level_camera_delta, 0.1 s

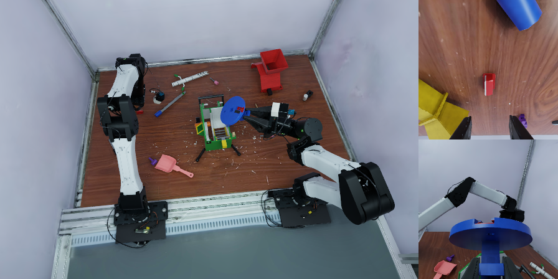R 111 645 424, -95 -24 20, 25 -17 95, 19. L -342 873 630, -26 96 -1, 6 0 -100, 34. Camera 936, -2 89 46, 100 2 0

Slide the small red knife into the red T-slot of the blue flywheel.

R500500500500500500481 L501501502500500500499
